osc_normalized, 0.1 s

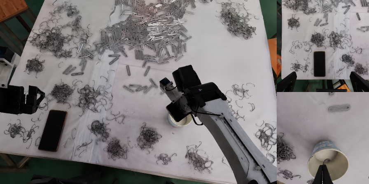R 349 -127 104, 12 5 -99, 68 -74 4, 3. L 276 331 299, 45 1 -89, 0 -100 -1, 95. Camera 151 2 761, 35 4 -93, 14 -99 1

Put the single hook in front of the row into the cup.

[-0.008, -0.029, -0.012, -0.004, 0.010, -0.015, 1.00, 0.000, 0.000, 0.000, 0.000, 0.000, 0.000, -1.00]
